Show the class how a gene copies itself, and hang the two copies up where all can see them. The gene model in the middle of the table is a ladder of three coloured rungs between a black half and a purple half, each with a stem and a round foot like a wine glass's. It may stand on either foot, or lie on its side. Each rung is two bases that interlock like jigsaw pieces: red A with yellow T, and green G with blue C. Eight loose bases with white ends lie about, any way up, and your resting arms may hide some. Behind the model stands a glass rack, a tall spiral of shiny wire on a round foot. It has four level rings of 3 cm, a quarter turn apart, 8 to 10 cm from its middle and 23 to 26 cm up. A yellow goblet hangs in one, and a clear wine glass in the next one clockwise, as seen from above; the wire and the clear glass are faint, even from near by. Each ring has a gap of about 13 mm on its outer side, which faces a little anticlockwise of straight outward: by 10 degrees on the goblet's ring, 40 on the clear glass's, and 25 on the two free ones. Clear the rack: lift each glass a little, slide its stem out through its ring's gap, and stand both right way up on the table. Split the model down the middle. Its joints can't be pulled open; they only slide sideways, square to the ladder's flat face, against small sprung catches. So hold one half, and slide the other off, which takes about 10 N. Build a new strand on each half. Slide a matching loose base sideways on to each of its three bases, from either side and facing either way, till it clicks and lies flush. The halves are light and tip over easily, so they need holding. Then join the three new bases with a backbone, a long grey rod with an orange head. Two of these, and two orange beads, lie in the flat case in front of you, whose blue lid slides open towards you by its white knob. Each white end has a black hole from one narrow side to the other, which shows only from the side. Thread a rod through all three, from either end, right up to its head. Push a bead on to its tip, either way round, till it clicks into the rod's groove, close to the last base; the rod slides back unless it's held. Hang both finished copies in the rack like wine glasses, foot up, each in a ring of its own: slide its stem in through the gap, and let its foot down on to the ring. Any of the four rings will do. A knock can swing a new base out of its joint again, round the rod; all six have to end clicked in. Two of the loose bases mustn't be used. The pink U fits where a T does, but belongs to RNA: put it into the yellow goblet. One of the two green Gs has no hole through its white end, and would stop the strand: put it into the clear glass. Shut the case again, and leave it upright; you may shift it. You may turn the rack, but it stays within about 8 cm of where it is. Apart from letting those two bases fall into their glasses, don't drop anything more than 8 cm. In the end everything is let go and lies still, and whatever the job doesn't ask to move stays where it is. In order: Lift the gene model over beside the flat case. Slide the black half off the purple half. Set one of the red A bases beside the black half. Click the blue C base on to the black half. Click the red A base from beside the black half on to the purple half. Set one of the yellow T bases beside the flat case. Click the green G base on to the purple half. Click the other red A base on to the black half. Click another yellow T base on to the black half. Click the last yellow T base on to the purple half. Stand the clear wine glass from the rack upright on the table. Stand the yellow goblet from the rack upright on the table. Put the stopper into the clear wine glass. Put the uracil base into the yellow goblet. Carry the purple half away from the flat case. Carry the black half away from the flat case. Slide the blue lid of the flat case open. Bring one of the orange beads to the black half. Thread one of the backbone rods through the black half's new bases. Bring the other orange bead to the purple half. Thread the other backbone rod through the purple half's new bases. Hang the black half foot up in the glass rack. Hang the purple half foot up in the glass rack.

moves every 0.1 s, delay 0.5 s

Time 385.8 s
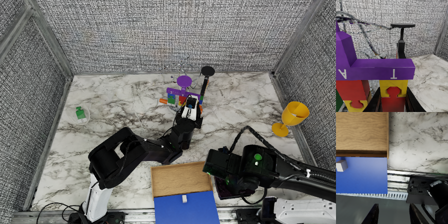C556 R547672289499600499599501512041 L526666376529499596596498471030

L504512500
L503511500
L503509500
L503507500
L503506499
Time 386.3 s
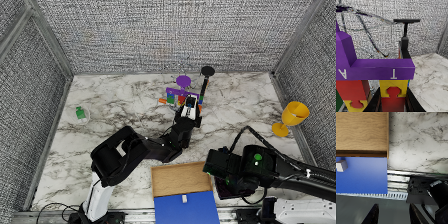C556 R547672289499600499599501512041 L526669377529501596596499471030

L503505499
L502505499
L503505499
L502505499
L502504499
